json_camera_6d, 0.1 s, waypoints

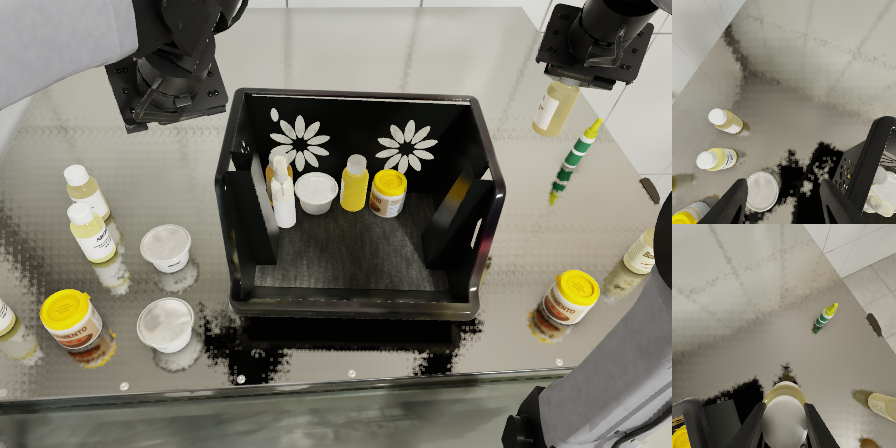R 294 -187 590, 20 9 97, 92 33 -22, 27. L -195 -135 538, -39 3 92, 87 -31 37, 54. Camera 556, 5 -64 -76
{"right": {"position": [0.294, -0.187, 0.590], "rotation": [0.337, -0.941, 0.013, 0.919, 0.326, -0.222], "gripper": 0.027}, "left": {"position": [-0.195, -0.135, 0.538], "rotation": [-0.299, -0.949, -0.098, 0.873, -0.314, 0.374], "gripper": 0.054}}

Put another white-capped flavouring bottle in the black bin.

{"right": {"position": [0.274, -0.203, 0.544], "rotation": [0.328, -0.944, -0.019, 0.921, 0.325, -0.213], "gripper": 0.000}, "left": {"position": [-0.211, -0.138, 0.546], "rotation": [-0.292, -0.948, -0.131, 0.885, -0.319, 0.338], "gripper": 0.059}}
